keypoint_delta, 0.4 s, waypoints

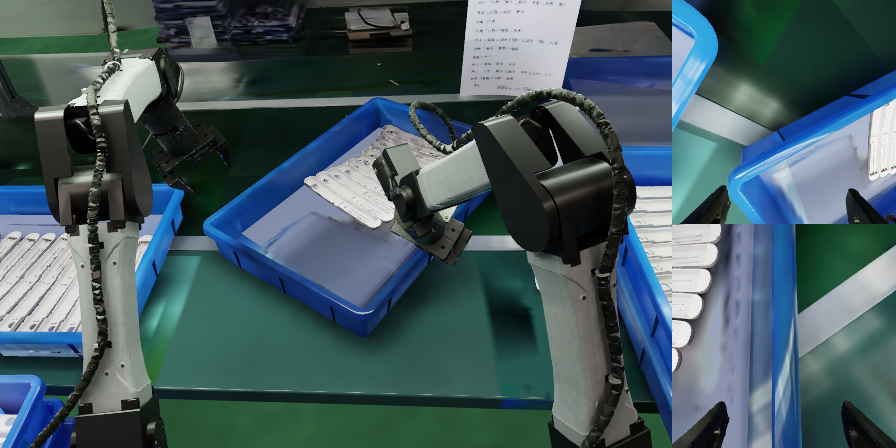R 136 642 684, 29 79 54, 79 13 -60, 79. L -259 555 779, 22 94 26, 81 -33 49, 78. Camera 701, -4 66 75, 100 6 0

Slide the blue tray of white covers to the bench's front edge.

R502507512498493509505497504 L501497492506502493499502487
